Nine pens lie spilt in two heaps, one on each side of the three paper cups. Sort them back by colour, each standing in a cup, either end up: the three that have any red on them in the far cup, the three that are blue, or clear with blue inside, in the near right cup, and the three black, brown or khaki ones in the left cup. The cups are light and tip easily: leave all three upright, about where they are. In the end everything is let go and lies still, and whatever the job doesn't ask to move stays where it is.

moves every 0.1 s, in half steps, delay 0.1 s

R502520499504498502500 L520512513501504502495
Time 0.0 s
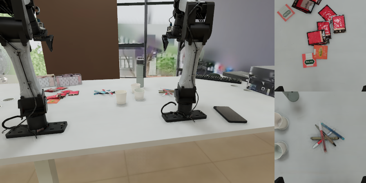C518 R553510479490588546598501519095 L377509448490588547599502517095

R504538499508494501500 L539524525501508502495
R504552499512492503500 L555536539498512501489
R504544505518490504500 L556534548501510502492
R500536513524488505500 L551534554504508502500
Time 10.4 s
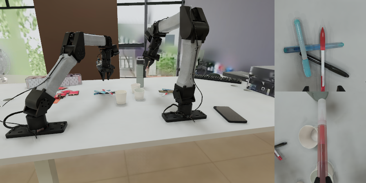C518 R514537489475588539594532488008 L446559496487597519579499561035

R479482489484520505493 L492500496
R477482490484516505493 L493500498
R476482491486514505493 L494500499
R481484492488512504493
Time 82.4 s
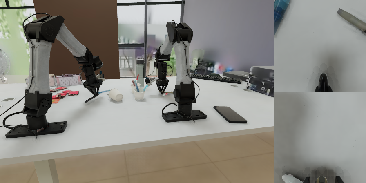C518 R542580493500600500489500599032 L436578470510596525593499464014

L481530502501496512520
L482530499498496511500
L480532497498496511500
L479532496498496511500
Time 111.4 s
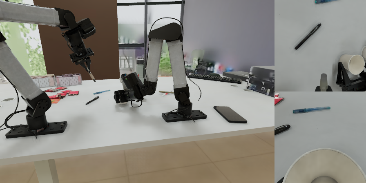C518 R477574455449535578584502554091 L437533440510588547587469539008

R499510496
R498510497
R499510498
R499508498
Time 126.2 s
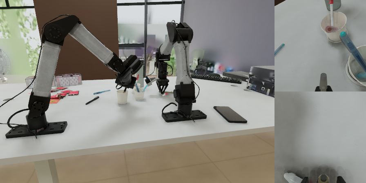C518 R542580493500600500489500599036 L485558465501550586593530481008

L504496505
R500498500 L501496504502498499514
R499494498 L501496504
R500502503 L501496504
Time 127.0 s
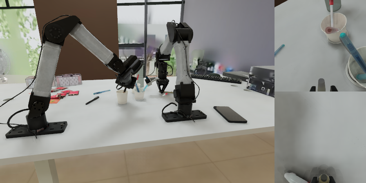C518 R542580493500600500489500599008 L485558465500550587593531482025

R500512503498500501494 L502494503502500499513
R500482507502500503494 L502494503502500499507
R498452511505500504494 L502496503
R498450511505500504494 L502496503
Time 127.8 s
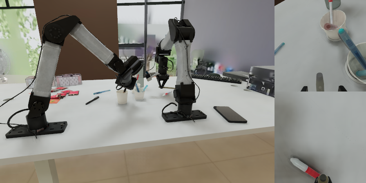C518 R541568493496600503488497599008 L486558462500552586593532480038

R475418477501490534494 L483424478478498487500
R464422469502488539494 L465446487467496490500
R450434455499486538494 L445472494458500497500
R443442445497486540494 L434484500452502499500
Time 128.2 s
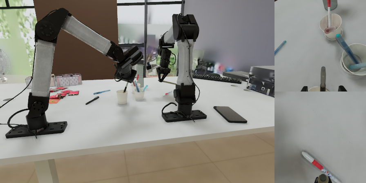C518 R538557489481598504484493599008 L483549460502561579594526478038

R453460455496488531494 L448486497463502498500
R451464452494490532494 L446484496462506496500
R444462450495490534494 L440484498460508493500
R454470460497492530494 L456478498468508491500
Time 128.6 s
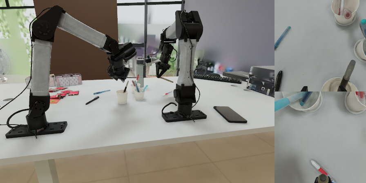C518 R532550482468595503481491598008 L473552461499576565594524474038

R450462458499494531494 L445476507468506491500
R446460456498494534494 L442478504466508491500
R451468462496496528494 L453480501471508492500
R449464459496494531494 L444488505468506494500
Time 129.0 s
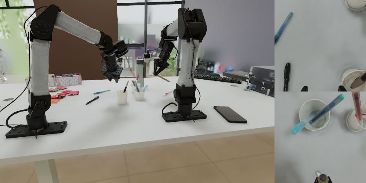C518 R526545475457590503479487597008 L462553464498586552594519472038

R449464459497496532494 L442496504464508495500
R453470461496496531494 L452496504465510494500
R448466464500496533494 L440502508462508493500
R444462470504494535494 L435510504456508495500
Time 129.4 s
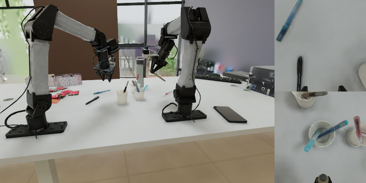C518 R520540469447585502478483596008 L452553466499592538594513470038

R453470481502496529494 L452508499464508495500
R454470482503496528494 L450506498461508495500
R456472485502498526494 L456504491461510495500
R463478488501498522494 L467500493465508494500
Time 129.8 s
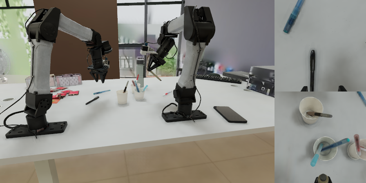C518 R515537464439579502477480595008 L443555469499598521594508467038

R467478493500500520494 L464504492468506494500
R472480499501500517494 L468504487468506494500
R473484498499500516494 L473502488470506493500
R476486498501500514494 L476500491475504494500
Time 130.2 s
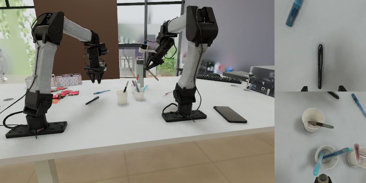C518 R512535462436577501477479595008 L437557470499600507594503465038

R480486500501500514494 L486502485482502496500
R481488502501500514494 L497504482489502498500
R481488505500500513494 L504504482492502499500
R482490506501498512494 L505502486493502498500
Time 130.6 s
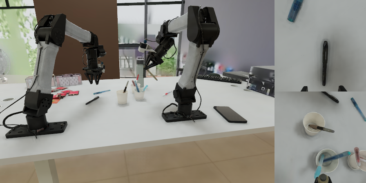C518 R511534460434575502478478595008 L435558470499600503594502465038

R485490507501498512494 L502502486493500498500
R490494507500500507494 L502502486493500498500
R495500506499500506494 L502502486493500498500
R499502506498500504494 L502502486493500498500
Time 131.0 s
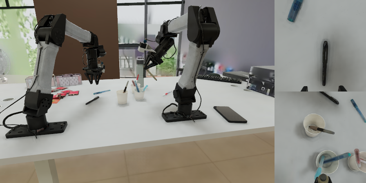C518 R511534460434575501477479595008 L435559470499600503594502465038

R499502506 L502502486493500498500
R498500507 L502502486493500498500
R496500505 L503502488493500498500
R496500508 L503502490493500498500
R496500508 L502500493
R496500508 L502500496
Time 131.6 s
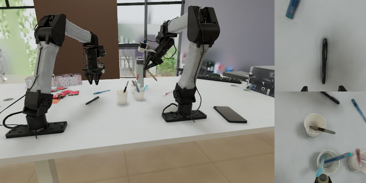C518 R511534460434575501477479595008 L435559468498600500594501465038

R496500508
R496500508
R495500506
R495500506 L504498502
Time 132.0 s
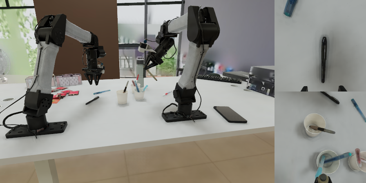C518 R511534460434575501477479595008 L435559468499600499594501465038

R495498504 L502498503
R496498505 L501496504
R496498505 L501496504
R496498505 L501494504
R495498504 L501494504
R495498504 L501494504
R496498505 L501494504
R496498505 L501494504
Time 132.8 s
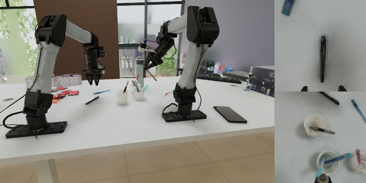C518 R511534460433574500477479595008 L435559467499600498594500465038

R496498505 L501494504
R498498504 L501496504
R498498504 L501496504
R498498504
R498498504
R498498504
R498498504
hold
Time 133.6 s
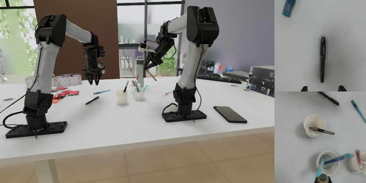C518 R510534461432574500478479595008 L435559468499600499594500465038

hold
hold
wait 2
R482488483504500509494 L500494500
R463478465507500520494 L500488500
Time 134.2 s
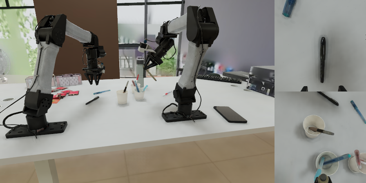C518 R510534461432573501478478595008 L435559468499600499594500465038

R446470448509500528494 L499490498
R431462439508502534494 L498494497
R434462452507506535494 L498500494
R426466469505510534494 L499500496
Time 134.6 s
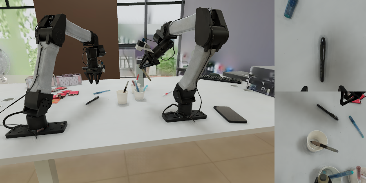C518 R501531451423563502478470593008 L435558468500600499594500465038

R419466483505514534494 L499500496
R421466492507516532494
R418468507506520531494 L499504496
R414470515507522532494 L499510496
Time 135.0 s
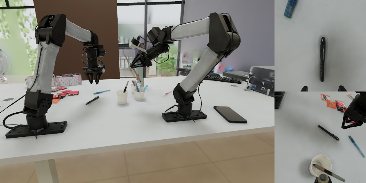C518 R490529444415552502482468593008 L435558468500600499594500465038

R410472521505522534494 L498514494498500501500
R407476526508522537494 L498514494
R404474533507524540494 L497514492
R415470534510522540494 L499512496
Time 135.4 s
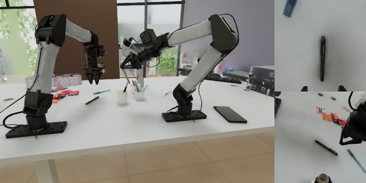C518 R476530443409542504488466593008 L435558468499600499594500465038

R431480538511522537494 L499510496
R443492541512520536494 L498510497
R465518539512516529494 L500528500
R484534535513512523494 L501546504501502502500
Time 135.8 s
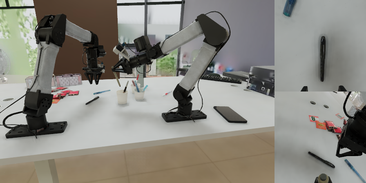C518 R467536445406533508496465594008 L435558468499600499594500465038

R497538530512510519494 L503572508
R499536528512508519494 L504590509
R499530526513506518494 L507596512
R499526521512504516494 L508594514
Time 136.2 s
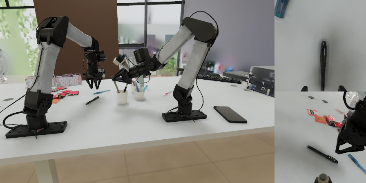C518 R467550448406532510498465594008 L435569468499600497593500464038

R498506517513504518494 L508576514
R497492515513504518494 L507562512506502498500
R497480512512504516514 L506544508506502498500
R497476510512504513505 L505532506
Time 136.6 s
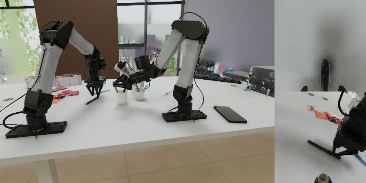C518 R467554449405529510499464593009 L435579469499600498593500464038

R499478508510504510508 L504526502
R499484508508506507500 L502524499
R500488507505506506511 L501524494
R502490509505506506509 L500524493
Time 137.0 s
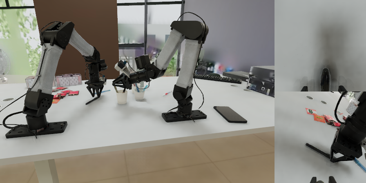C518 R467553449404527510499462593021 L436580470500600500593500464038

R502490509506506505514 L500524493
R500492507506506505510 L500524493
R502494506505506504515 L501524492
R503494508505506504511 L498524491
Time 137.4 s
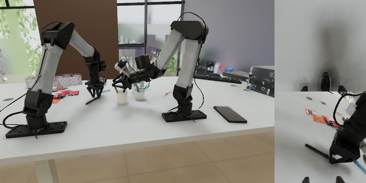C518 R467552449404527510499462592039 L436581470500600500593500464038

R503494508505506504514 L500524490
R503494508505506504509 L500524490
R502494506505506504505 L500522493
R503494508504506505500 L501520492
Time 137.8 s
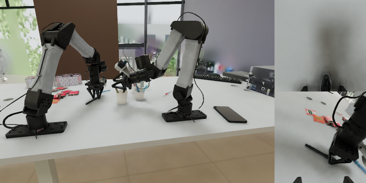C518 R467552449404527510499462592052 L436582470500600500593500464038

R518484504504506505500 L500518490497500502462
R536472501505506504500 L500518490497500502462
R549458505501516504500 L500518490497500502484
R554452509496526505500 L500518490497500502493
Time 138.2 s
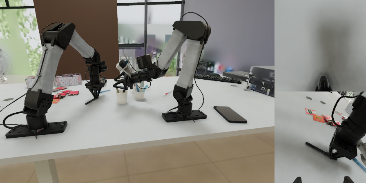C518 R471549449404525512502461592052 L436582470500600500593500464008

R544464512488534504500 L501488494501500502493
R536480518481542502500 L503458498503500500493
R526496521482538499500 L504452499
R523488527480542503500 L502434493509500498493
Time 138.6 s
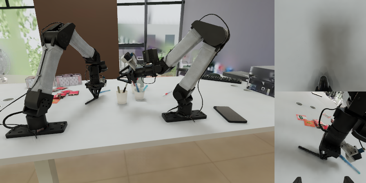C518 R476542449405522523514464592052 L436580470500600500593500464008

R526476538480550507500 L501424482512498499493
R535472543480556510500 L510408480526500495493
R541468547480560513500 L520402480538500494493
R534476542486550511500 L516432485529500495493
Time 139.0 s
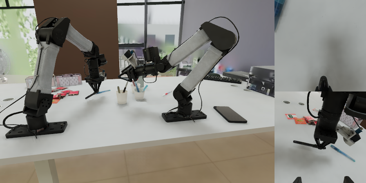C518 R479540451410523538531473591052 L438568468503600509593501462008

R535480543484550509500 L523436487534498495493
R538480544484550509500 L528440487536498495493
R536474541488546511500 L524448482532496496493
R537466539490546513500 L534434479538498494493
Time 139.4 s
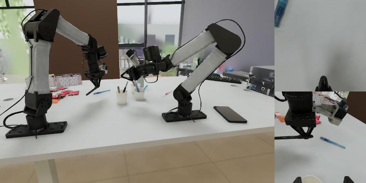C518 R483541455419528551548481586052 L442560463506598521592504460008

R539464541490548513500 L535432481541494491493
R539466538491546514500 L533442477538494494493
R543468540491546514496 L538438474538494491493
R547472542490548513500 L539438475540492490493
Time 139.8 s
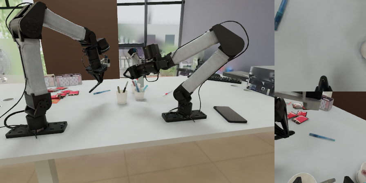C518 R488541458428530562561486578051 L449551458510593536591507458008

R545470539490546513500 L536444475538492491493
R550470542491548514500 L538442471540490490493
R555474543491552514500 L539440473543490487493
R553476540492548513500 L532448476539488488493
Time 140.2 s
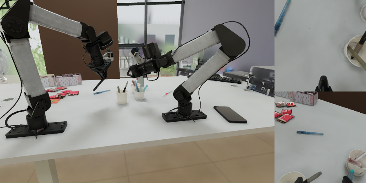C518 R493541462439534572574493567049 L457544450513586550590511457008

R558482544490552510494 L531446479540488487493
R561486547489554508494 L529448483542486486493
R551486541493548508500 L520458490534488489493
R555492539493548508500 L512462496532486489493
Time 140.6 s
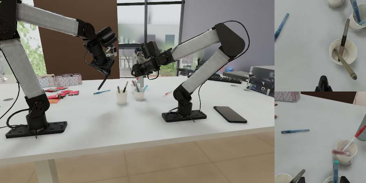C518 R499542466453540579586497552044 L464538443517577561589514457008

R554492534495546506500 L507464502529486488493
R557488535496546508500 L506466501528488487493
R542480529502536509500 L506470501522490489493
R538478524502532509495 L502472506519490488493
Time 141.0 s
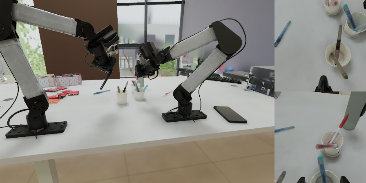C518 R505545469466545582592500538044 L465536441517572568590516460008

R534478522503530508495 L500476507517490489493
R535478523503530508500 L504478505517492489493
R533478523505530506500 L502478503516494491493
R533480523505528506500 L501480504514494489493
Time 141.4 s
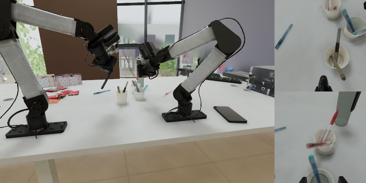C518 R508546470472547584595502531040 L466535441517569570591517461008

R531478521505528506500 L501480504514492489493
R531476521505528506500 L500480503514492489493
R525474519506524505500 L500480503513494490493
R519472515509520506500 L498482507511494492493
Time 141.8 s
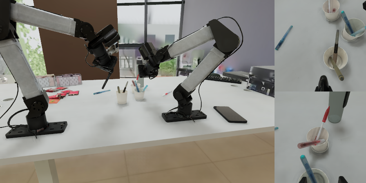C518 R510547471477550584597503525040 L467534440517568571591517462008

R518472514511516504500 L496484508511494492493
R515472513511514504500 L498484507510494490493
R515472513511514504500 L498484507510494490493
R515472513511514504500 L498484507510494490493
R515472513511514504500 L496484505511494492493
R514472512511514504500 L496484505510494493493
R514472512511514504500 L496484505508494491493
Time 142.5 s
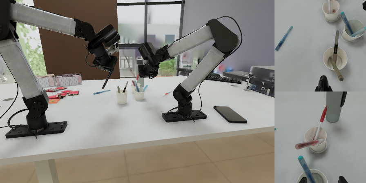C518 R510547471479549584597503523040 L467534440517568572591517462008

R513472510511512504500 L495484506508494491493
R510474510509510506500 L496484505508494491493
R510474510509510506500 L496484505508494491493
R507474510509510506500 L495484506508494491493
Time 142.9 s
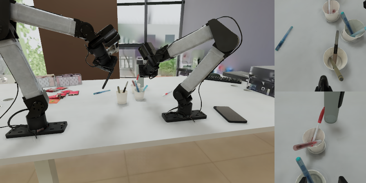C518 R511547472480549585598503521040 L467534440517568572591517462008

R507474510508510504500 L495484506508494491493
R509474508508510504500 L496484505510494493493
R507474510508508504500 L496484505510494493493
R509478508508508504500 L495484506508494491493
R509478508508508504500 L495486506508494491493
R509478508508508504500 L496486505508494491493
R509478508508508504500 L496484505508494491493
R509478508508508504500 L496484505508494491493
R508478507508508504500 L496486505510494493493
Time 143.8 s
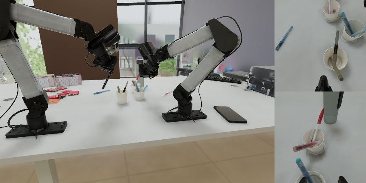C518 R511546472481548585598503520040 L467534440517567572591517462008

R505480506508506504500 L495484506510494493493
R501486504505504504500 L495486506510494493493
R500488503 L496486505508494491493
R498490504 L496486505508494491493
